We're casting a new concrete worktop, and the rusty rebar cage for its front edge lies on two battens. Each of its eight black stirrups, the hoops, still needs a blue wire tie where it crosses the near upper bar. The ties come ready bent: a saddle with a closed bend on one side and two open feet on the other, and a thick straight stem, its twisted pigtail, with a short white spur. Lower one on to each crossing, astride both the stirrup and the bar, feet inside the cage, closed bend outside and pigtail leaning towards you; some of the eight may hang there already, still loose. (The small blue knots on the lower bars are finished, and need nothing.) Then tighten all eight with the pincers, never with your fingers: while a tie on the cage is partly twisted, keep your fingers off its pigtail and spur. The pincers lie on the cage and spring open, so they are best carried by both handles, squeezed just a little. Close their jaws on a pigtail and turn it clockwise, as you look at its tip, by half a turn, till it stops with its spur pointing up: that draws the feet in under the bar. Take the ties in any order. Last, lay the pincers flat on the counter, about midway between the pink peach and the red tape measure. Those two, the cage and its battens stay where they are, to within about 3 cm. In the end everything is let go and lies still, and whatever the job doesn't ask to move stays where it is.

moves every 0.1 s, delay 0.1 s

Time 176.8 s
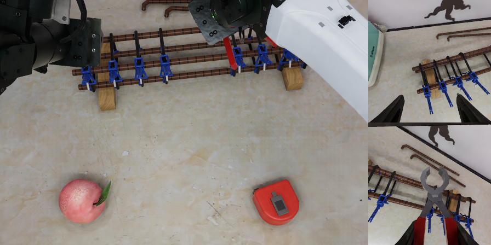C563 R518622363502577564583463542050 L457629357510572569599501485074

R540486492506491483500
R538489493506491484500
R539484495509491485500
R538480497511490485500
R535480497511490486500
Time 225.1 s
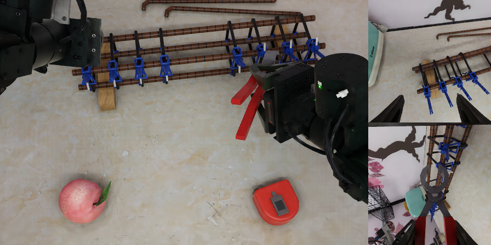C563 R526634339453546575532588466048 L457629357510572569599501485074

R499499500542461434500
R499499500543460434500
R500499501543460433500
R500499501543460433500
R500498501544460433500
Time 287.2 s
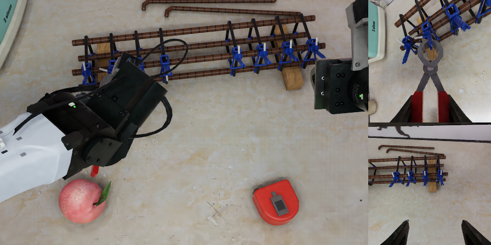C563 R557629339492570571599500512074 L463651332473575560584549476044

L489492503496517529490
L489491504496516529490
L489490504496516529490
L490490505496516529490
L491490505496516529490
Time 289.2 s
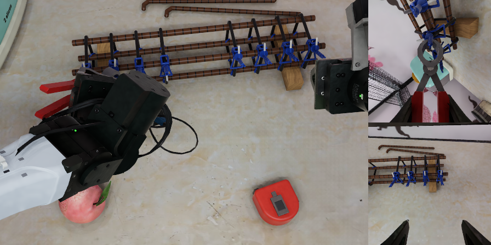C563 R557629339492570571599500512074 L459638340459541582466576445047

L496500498499500504496
L497498498500499502488
L497498499500499501493
L497498499
L497498499
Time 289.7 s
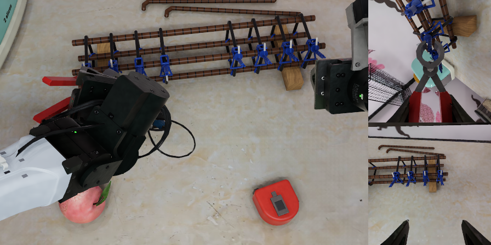C563 R557629339492570571599500512074 L458639340459541582464575444049

L497498499
L498494492500499501507
L500489486
L502482477
L503477470
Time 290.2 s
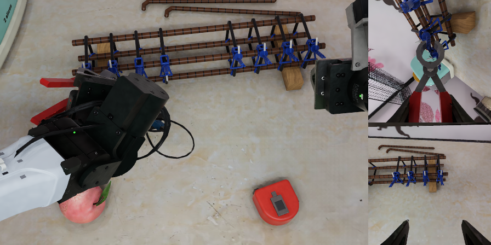C563 R557629339492570571599500512074 L457638338458540581464574444049

L503482476
L501486486
L499491495502498499500
L500492498502499498500
L502491499503499497500
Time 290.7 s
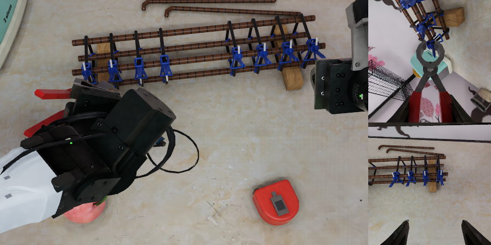C563 R557629339492570571599500512074 L457635332457541580462572442049

L503491500503499497500
L503491500503500498500
L503492500502500498500
L502495500
L501498500
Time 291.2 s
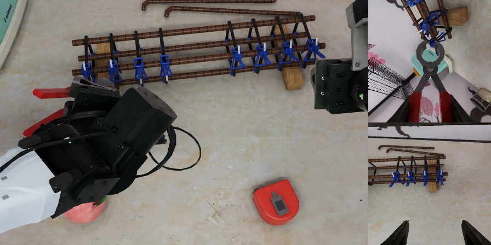C563 R557629339492570571599500512074 L458633332457540581464575444049

hold
hold
hold
L500501500509491482500
L500501500519482463500
L500501500527475448500
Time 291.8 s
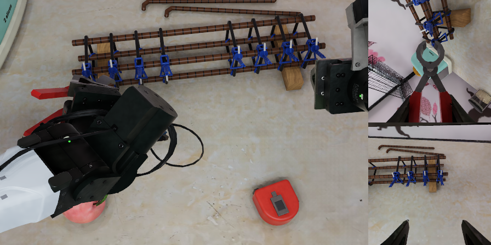C563 R557629339492570571599500512074 L458633332457540581477582447049

L500501500531471440500
L500501500533469436500
L500501500535468433500
L500501500535467432500
L500502500535467432500
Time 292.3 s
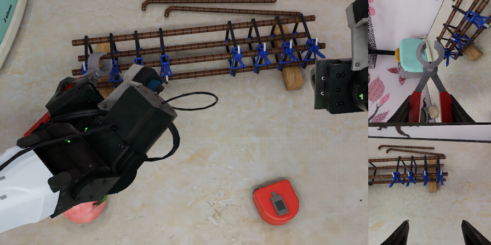C563 R557629339492570571599500512074 L459632332457541581555583487049

L500502500535467432500
L500502500535467432500
L500502500535467432500
L500502500535467432500
L500502500535467432500
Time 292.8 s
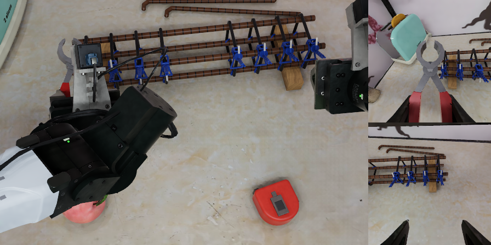C563 R557629339492570571599500512074 L459632333458541581590512541049

L500503500535467432500
L500503500535467432500
L500503500535467433500
L514506500521480445500
L528509500509495458500
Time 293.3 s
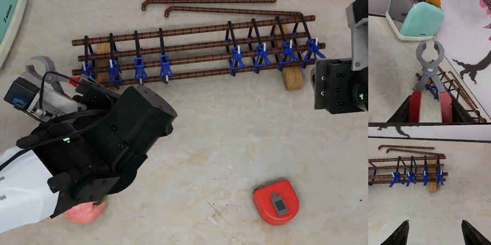C563 R557629339492570571599500512074 L460631333460542582542429557049

L541512501500507468500
L549513502496514472500
L552513503493518475500
L554513503493520476500
L556512503492521476500
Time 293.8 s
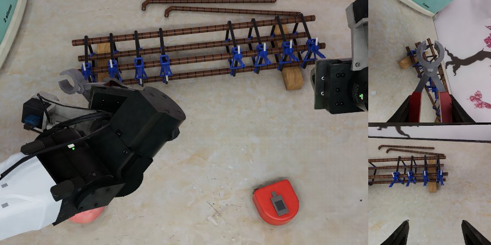C563 R557629339492570571599500512074 L473634333483552584526420555049

L555512502493521478500
L544511501494517483500
L540511501494516485500
L536513500494514488500
L534514501495513489500
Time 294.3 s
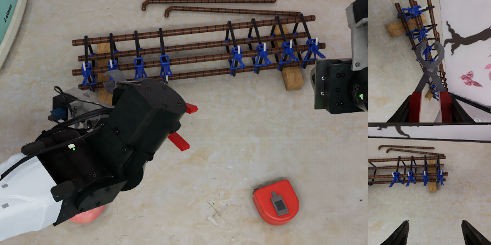C563 R557629339492570571599500512074 L486635333509557582517418555049

L530514501495512490500
L527512501496511491500
L520512504497508494500
L514513506498506496500
L510515508498505498500
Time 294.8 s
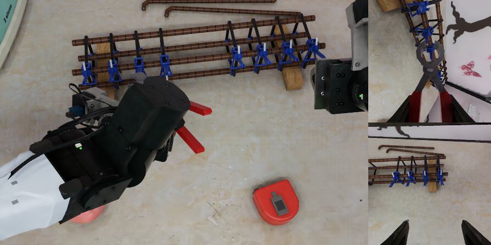C563 R557629339492570571599500512074 L493637333520558579515419556049

L507514509498505498500
L505514510498504499500
L505513508498504500500
L506512505499504500500
L507510503499505500500
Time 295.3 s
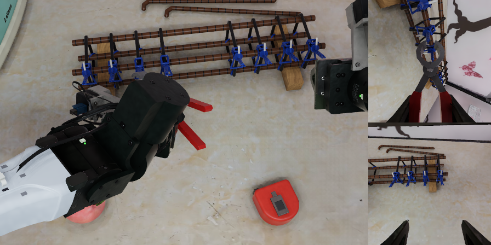C563 R557629339492570571599500512074 L493639335521559578514419557049

L506509503499504499500
L506509502499504500500
L505510502499504500500
L504509502499504500500
L502508501499503501500
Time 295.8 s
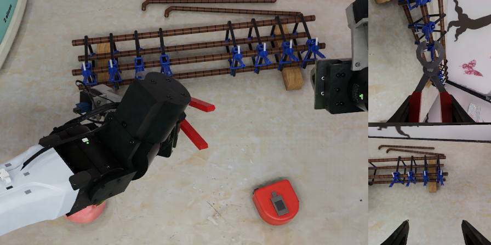C563 R557629339492570571599500512074 L495640336524558578515419556049

L501505500
L501502500
L500501499
hold
hold
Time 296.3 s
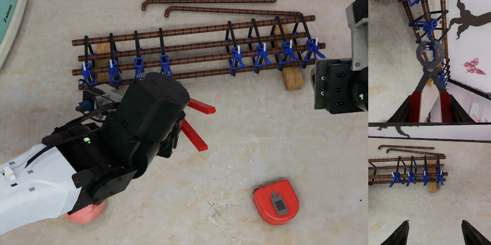C563 R557629339492570571599500512074 L495641336525559577517419557049

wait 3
L499500502
L499500505
L499501505
L499501506
L500499506
L501498506
L501498506
L502498505
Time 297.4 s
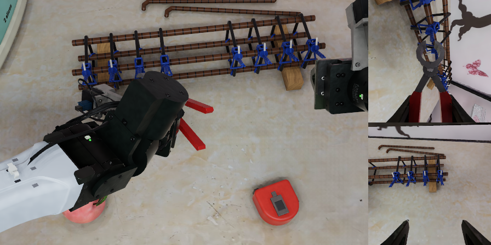C563 R557629339492570571599500512074 L494643337523560577517420557049

L502497505
L502498505
L502498506
L501498506
L501499507
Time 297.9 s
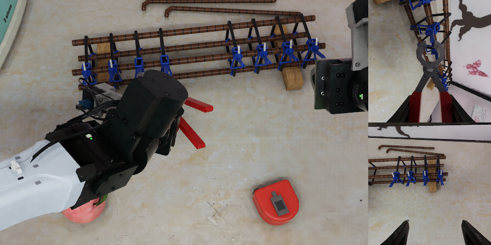C563 R557629339492570571599500512074 L494643338523560576517420558049

L501499507
L502500508
L501502508
L502501507
L502500505
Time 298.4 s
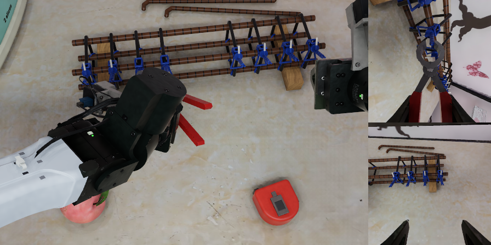C563 R557629339492570571599500512074 L494645340523560577517420557049

L502498503
L502498502
L501498502
L501498502
L501498502
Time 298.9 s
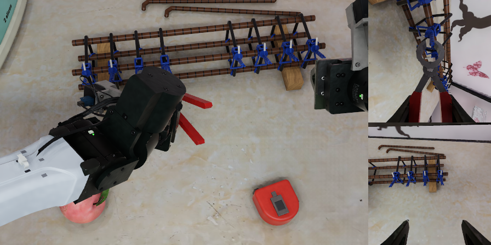C563 R557629339492570571599500512074 L494645340524560577517420557049

L501498502
L501497501
L501497501
L501497501
L501497501
L501497501
L501497501
L501498501
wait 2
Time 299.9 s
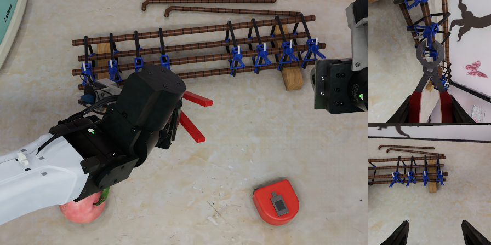C563 R557629339492570571599500512074 L494644341524559577516419557049

hold
L500501500500500500490
hold
L499501500500500500488
L500500500500500500491
L499501500500500500491
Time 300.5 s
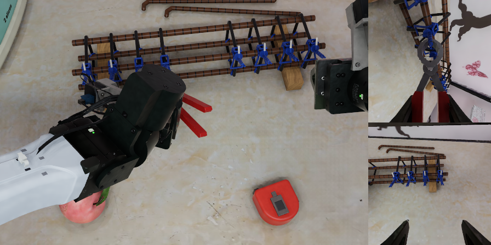C563 R557629339492570571599500512074 L494644341524559577516419557044

L500500500500500500491
L499504497499504507490
L498507495498509514490
L496509493497513520490
L495511492497515523490
L494511492496516524490
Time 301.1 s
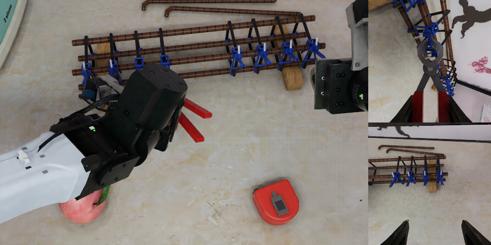C563 R557629339492570571599500512074 L494646340523563574532423556044

L493511492496516525490
L492511492496517526490
L491511491496517526490
L490510492497517526490
L489510492496517527490
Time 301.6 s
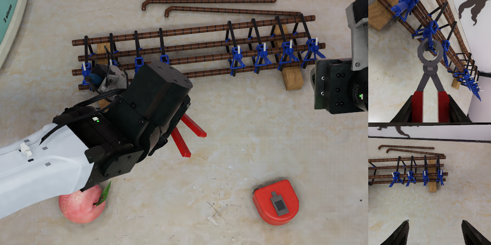C563 R557629339492570571599500512074 L492649337517572567562439549044

L488509493496517527490
L487509493496517527490
L486508493497517527490
L486508494497517527490
L485506494497517528490
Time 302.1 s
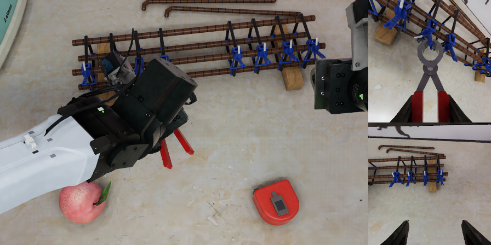C563 R557629339492570571599500512074 L489652335509578561585462536044

L484506495497517528490
L484505495497517528490
L484504496497517528490
L484503496497517528490
L483502497497517528490
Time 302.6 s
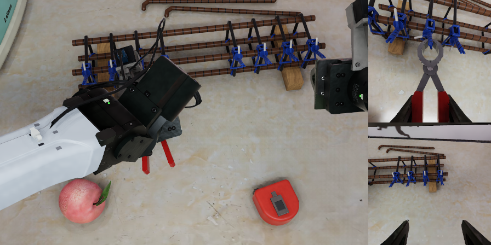C563 R557629339492570571599500512074 L484653334498582557598490519044

L483502497497518529490
L483501498497517529490
L483500499498517529490
L483499500498517529490
L483498500498517529490
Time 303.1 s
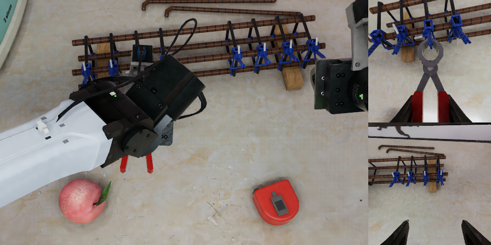C563 R557629339492570571599500512074 L480653333485581557598519498044

L483497500497517529490
L484496501497517529490
L484496501497517529490
L484496501497517530490
L484496500497517530490
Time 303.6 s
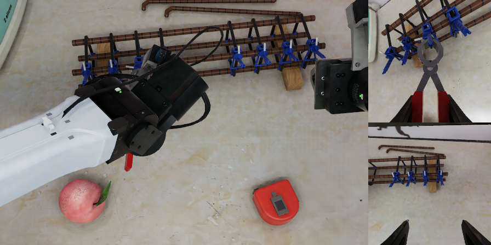C563 R557629339492570571599500512074 L475650335474576559585548477044

L484496500496516531490
L484495501496516531490
L484494501496516531490
L484494501495516531490
L485493501495516531490
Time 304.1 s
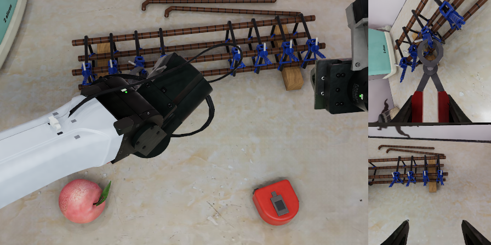C563 R557629339492570571599500512074 L473648336466570563564566461044

L485493501496516532490
L486492502496516532490
L487492502497516532490
L488491503497515532490
L489491503498515532490
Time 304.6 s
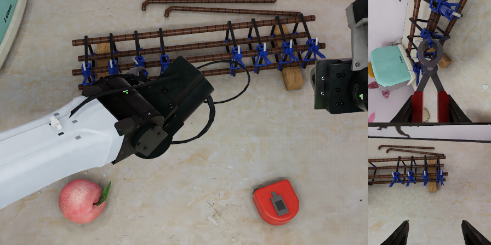C563 R557629339492570571599500512074 L471645338460561568532579448044

L489491503498515531490
L490491503498515531490
L492491503497515530490
L494490504497515529490
L495490504497515528490
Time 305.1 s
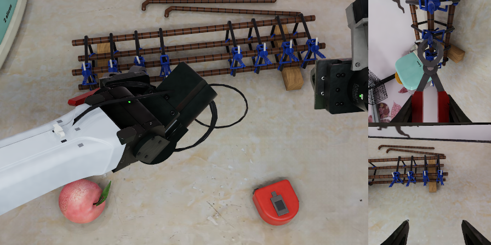C563 R557629339492570571599500512074 L470641340457550575494582443044

L496490504497515528490
L497491504497515528490
L498491504497515528490
L498494502498511521490
L497497500499506514490
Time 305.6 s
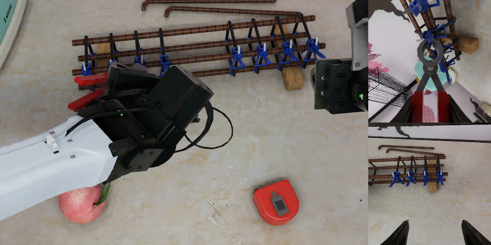C563 R557629339492570571599500512074 L471637343460539583459573445044

L496499498500502509514
L495500497500500505500
L494501496500499504496
L494501496500499503488
L494501496500499503493
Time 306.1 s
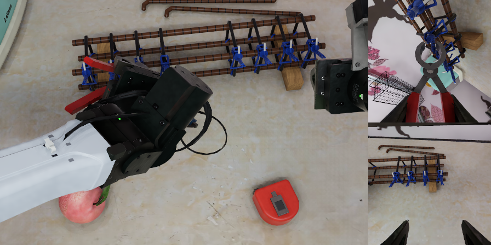C563 R557629339492570571599500512074 L471638343460539583455571446049

L495499497
L497497498
L498496499
L500492492501499500507
L501488486
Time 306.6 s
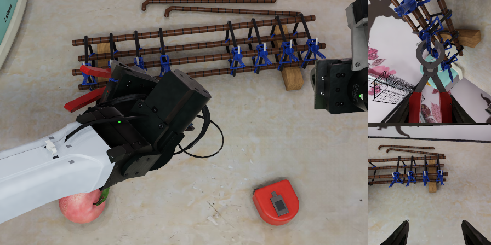C563 R557629339492570571599500512074 L469638343458537583454570445049

L501483477
L504478471
L503482478
L501487487
L498493495
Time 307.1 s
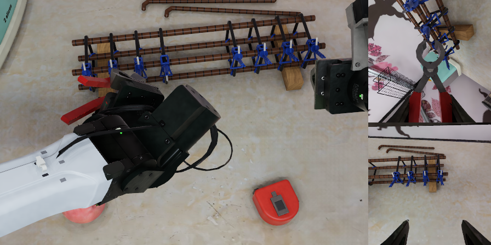C563 R557629339492570571599500512074 L471633335459537583453570446049

L499495498
L500494499
L500494500
L501494500
L501496500
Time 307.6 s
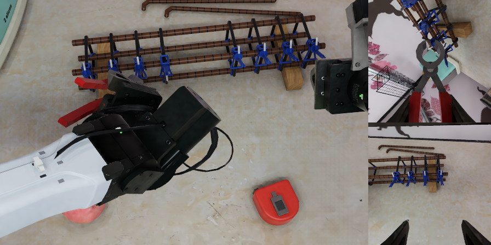C563 R557629339492570571599500512074 L470633334458537583454570445049

L501497500
hold
hold
hold
hold
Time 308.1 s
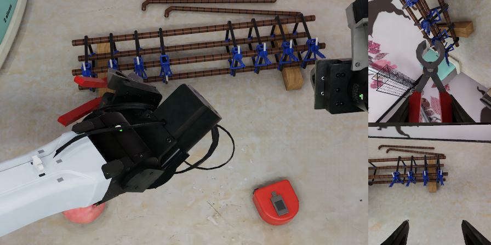C563 R557629339492570571599500512074 L470632335458537583454570445049

L500499500510493480500
L500499500519484461500
L500500500527477446500
L501503500531473438500
L501504500532472434500
L501504500533471432500
